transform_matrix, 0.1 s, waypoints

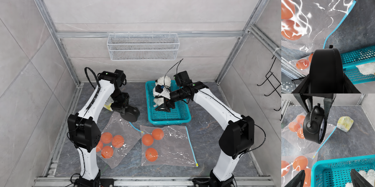R 362 -25 235, 7 79 -61, 100 -6 4, 79. L 344 156 201, -4 -24 -97, 95 -30 4, 52. Camera -116 66 889, 64 0 -77, 0 -100 0
right matrix: 0.008 0.998 0.068 0.362 0.612 -0.058 0.788 -0.025 0.791 0.035 -0.611 0.235; gripper: 0.079
left matrix: 0.304 0.952 -0.037 0.344 0.923 -0.304 -0.237 0.156 -0.237 0.038 -0.971 0.201; gripper: 0.052

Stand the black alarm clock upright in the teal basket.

right matrix: 0.038 0.999 0.038 0.353 0.638 -0.054 0.768 -0.017 0.769 -0.005 -0.640 0.234; gripper: 0.080
left matrix: 0.142 0.990 -0.023 0.349 0.941 -0.142 -0.308 0.130 -0.308 0.021 -0.951 0.208; gripper: 0.011
